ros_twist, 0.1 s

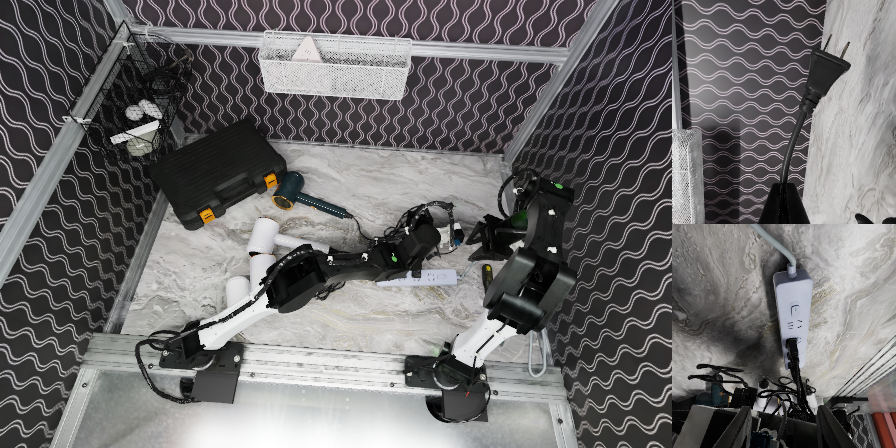R 272 -352 170, -1 45 -89, -100 -1 1, 42. L 402 -242 147, 96 -25 -16, -18 -8 -98, 4. Camera -163 -30 988, 51 2 -86, 7 -100 1

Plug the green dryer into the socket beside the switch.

right_twist: {linear: {x: 0.140, y: 0.048, z: 0.020}, angular: {x: -0.41, y: -0.11, z: 0.18}}
right_gripper: {position: 0.042}
left_twist: {linear: {x: 0.000, y: 0.000, z: 0.000}, angular: {x: 1.39, y: -0.34, z: -0.19}}
left_gripper: {position: 0.000}
